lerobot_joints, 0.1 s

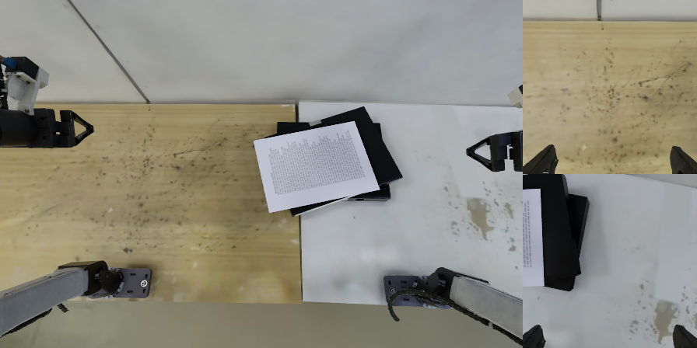R joints -15 77 88 -79 -12 -23, 277 -436 275, 41 11 -91, 20 -98 -3, 93. L joints 4 77 90 -75 7 3, 299 400 288, 47 -9 -88, -3 -100 9, 85. Camera 57 3 737, 33 2 -95, 2 -100 -2
{"right_j1.pos": -14.6, "right_j2.pos": 76.5, "right_j3.pos": 88.2, "right_j4.pos": -79.4, "right_j5.pos": -11.9, "right_j6.pos": -23.3, "right_grip.pos": 100, "left_j1.pos": 4.2, "left_j2.pos": 76.8, "left_j3.pos": 89.6, "left_j4.pos": -75.0, "left_j5.pos": 7.2, "left_j6.pos": 2.8, "left_grip.pos": 91}

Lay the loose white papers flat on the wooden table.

{"right_j1.pos": -16.8, "right_j2.pos": 79.7, "right_j3.pos": 79.0, "right_j4.pos": -70.9, "right_j5.pos": -21.8, "right_j6.pos": -47.9, "right_grip.pos": 99, "left_j1.pos": -5.1, "left_j2.pos": 79.8, "left_j3.pos": 79.2, "left_j4.pos": -52.3, "left_j5.pos": 7.3, "left_j6.pos": -14.2, "left_grip.pos": 84}
